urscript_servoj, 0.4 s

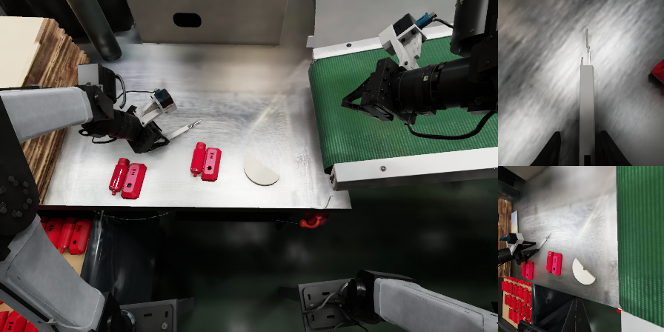R joints -13 78 78 -63 -31 8, 320 -212 252, 49 42 -76, -7 -85 -52, 0. L joints 3 117 73 -29 27 57, 425 172 18, 27 -44 -85, -85 -52 0, 40. Camera 57 5 577, 43 -9 -90, -10 -99 5
servoj([-0.2197, 1.3544, 1.3585, -1.1038, -0.5463, 0.1311]) # right
rq_move(255) # right
servoj([0.0480, 2.0454, 1.2727, -0.5069, 0.4690, 0.9932]) # left
rq_move(148) # left

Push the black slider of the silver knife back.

servoj([0.0514, 2.0393, 1.2591, -0.5321, 0.4563, 1.0003]) # left
rq_move(147) # left
